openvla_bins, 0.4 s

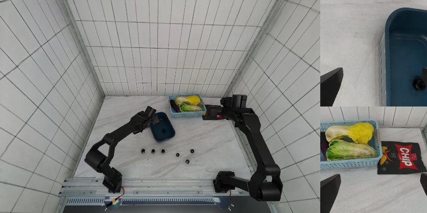R 357 20 774, -2 -16 99, 100 0 2, 86. L -91 128 896, 1 17 98, 92 -40 6, 85. Camera 880, 2 -66 -75

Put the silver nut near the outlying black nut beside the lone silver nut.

128 128 128 128 128 128 255 98 95 108 142 134 128 255
